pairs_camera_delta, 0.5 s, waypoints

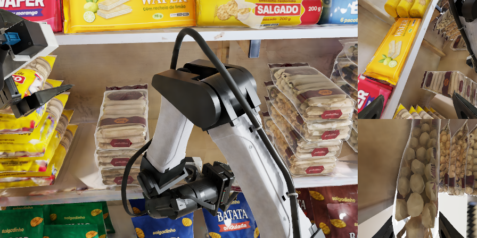R 136 141 737, 81 -16 57, 13 -89 -43, 51. L -193 -91 481, 62 -29 73, 37 93 5, 91. Camera 534, 0 -85 -52

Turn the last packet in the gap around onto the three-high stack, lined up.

R: position x=+0 y=-23 z=-17 rotation rx=-0.2 ry=+0.3 rz=+0.9 grip=-7 | L: position x=+0 y=+0 z=+0 grip=+1
